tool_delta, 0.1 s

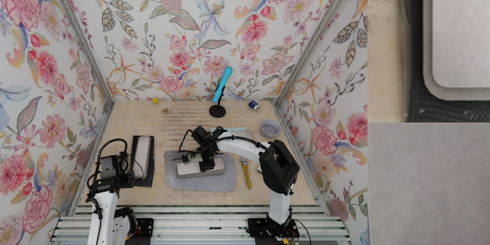R 83 807 388, -19 98 -2, -14 -1 99, 57. L -261 770 312, -1 87 49, 100 0 2, 38. Camera 863, 0 77 64, 100 1 0

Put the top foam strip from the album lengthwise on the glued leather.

R499502509501499502496 L500500500500500500499
